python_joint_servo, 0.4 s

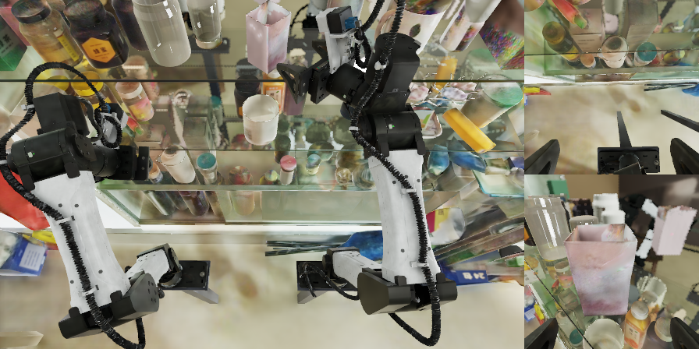R joints 5 68 88 -27 -39 -3, 327 -98 574, 72 68 -10, 68 -73 -2, 94. L joints 21 62 91 -92 9 20, 188 272 404, 47 0 -88, -2 -100 -1, 94. Camera -129 -29 951, 47 1 -88, 1 -100 0
right.servo_j([0.081, 1.195, 1.539, -0.468, -0.675, -0.057])
right.gripper.move(0.094)
left.servo_j([0.363, 1.086, 1.589, -1.610, 0.165, 0.352])
left.gripper.move(0.094)

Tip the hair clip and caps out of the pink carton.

right.servo_j([0.086, 1.195, 1.537, -0.424, -0.696, -0.044])
